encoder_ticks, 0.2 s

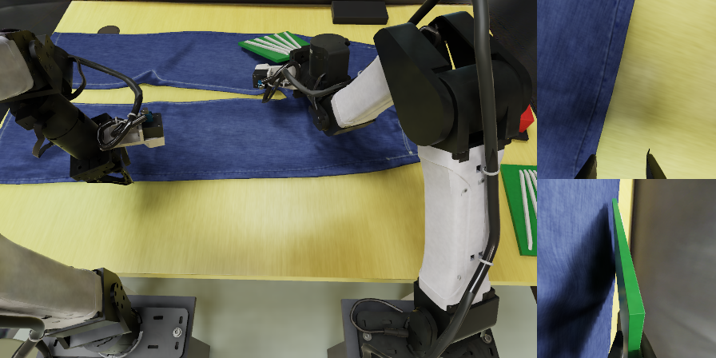R joints 20 127 64 48 3 -89, 549 -45 83, 93 28 -25, 24 6 97, 10. L joints 16 87 57 -60 14 89, 248 261 78, 7 -23 -97, -95 -30 0, 35. Camera -55 3 558, 52 1 -86, 2 -100 0
2271,3490,2774,2599,2083,1040,10,2235,3033,2691,1362,2209,3059,35

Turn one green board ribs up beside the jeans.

2280,3527,2775,2635,2119,1054,0,2235,3033,2691,1361,2209,3059,34
